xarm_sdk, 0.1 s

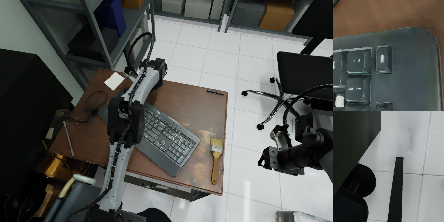R 300 -235 112, 4 10 -99, 5 -99 -9, 49. L 495 339 41, -3 67 -74, 86 -36 -36, 93. Camera 88 64 705, 48 13 -87, 26 -97 0
right.set_servo_cartesian([300.2, -235.1, 112.5, -174.7, -2.4, 2.8])
right.set_gripper_position(448)
left.set_servo_cartesian([495.2, 338.9, 41.4, -154.4, -34.6, 52.1])
left.set_gripper_position(850)

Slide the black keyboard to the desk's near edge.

right.set_servo_cartesian([300.1, -238.2, 129.6, -174.5, -5.1, 2.9])
right.set_gripper_position(459)
left.set_servo_cartesian([494.5, 338.6, 38.6, -154.0, -34.2, 51.8])
left.set_gripper_position(842)
